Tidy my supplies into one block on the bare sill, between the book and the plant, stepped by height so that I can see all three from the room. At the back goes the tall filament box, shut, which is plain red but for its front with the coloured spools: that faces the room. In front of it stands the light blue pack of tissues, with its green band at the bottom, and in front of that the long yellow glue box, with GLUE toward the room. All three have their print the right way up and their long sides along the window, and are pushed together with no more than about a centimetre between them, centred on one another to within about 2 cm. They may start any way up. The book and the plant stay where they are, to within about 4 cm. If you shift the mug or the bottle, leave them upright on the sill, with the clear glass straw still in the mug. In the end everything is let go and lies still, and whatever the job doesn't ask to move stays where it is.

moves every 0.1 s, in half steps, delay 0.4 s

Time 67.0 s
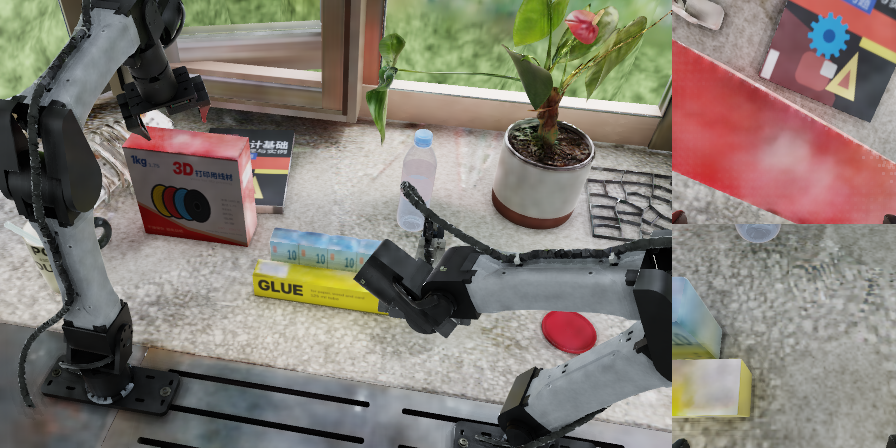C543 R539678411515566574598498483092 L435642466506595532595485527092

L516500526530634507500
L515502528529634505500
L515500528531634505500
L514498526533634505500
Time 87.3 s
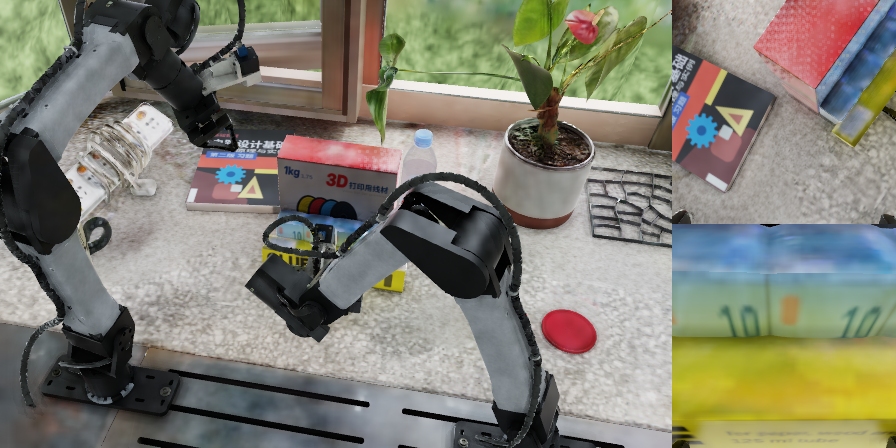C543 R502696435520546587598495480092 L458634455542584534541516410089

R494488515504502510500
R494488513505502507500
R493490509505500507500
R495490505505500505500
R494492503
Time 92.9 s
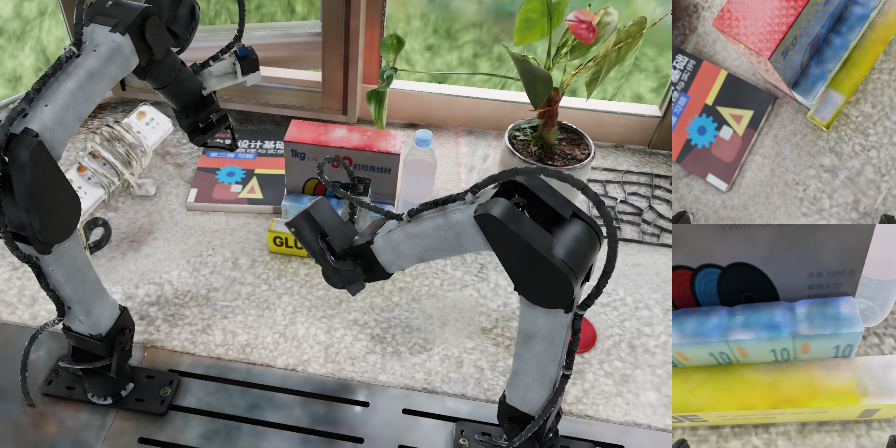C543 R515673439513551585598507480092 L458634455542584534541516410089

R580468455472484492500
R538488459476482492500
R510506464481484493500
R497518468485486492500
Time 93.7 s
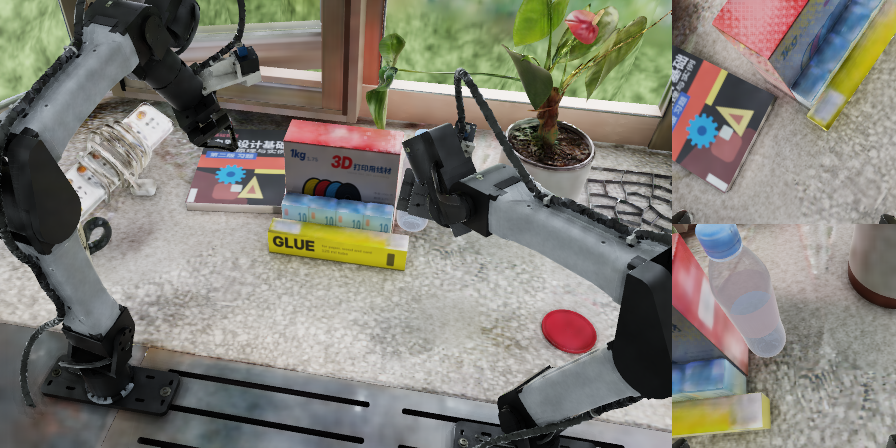C543 R546652436513561578597509477092 L458634455542584534541516410089

R499504484495496497500
R499500492
R499502496
hold
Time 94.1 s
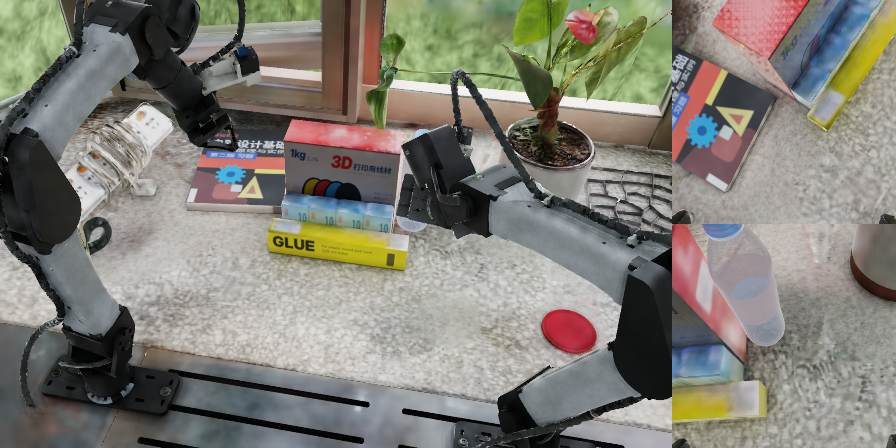C543 R545653434512564576598507479092 L458634455542584534541516410089

hold
hold
hold
hold
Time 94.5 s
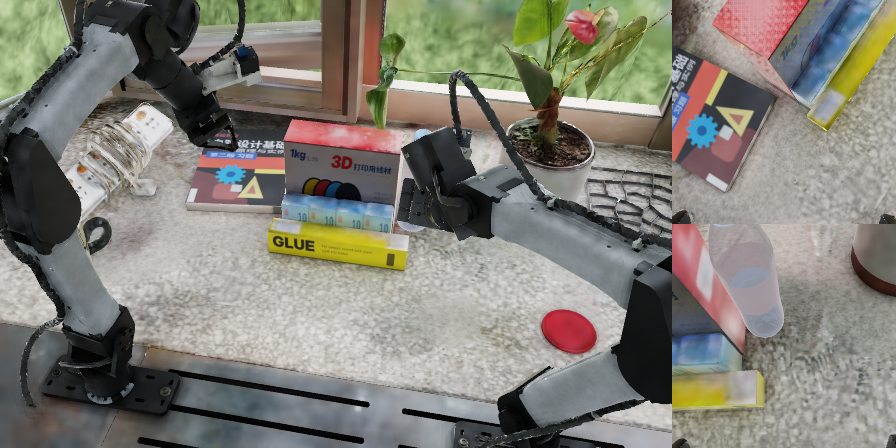C543 R545653433511565575598505481092 L458634455542584534541516410089

hold
hold
hold
hold
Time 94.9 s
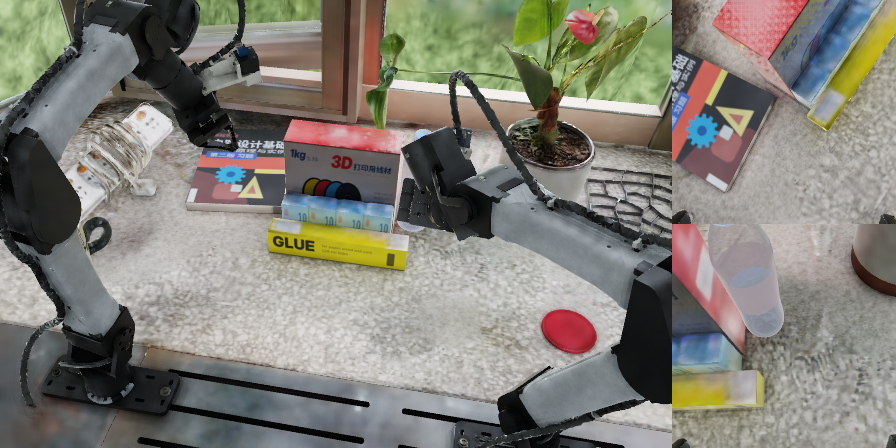C543 R545653433511565575598505481092 L458634455542584534541516410089

hold
hold
hold
hold
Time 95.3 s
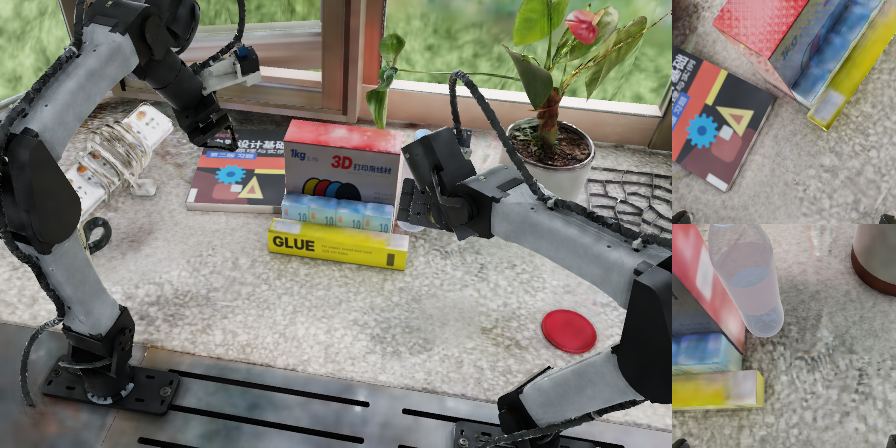C543 R545653433511565575598505481092 L458634455542584534541516410089

done
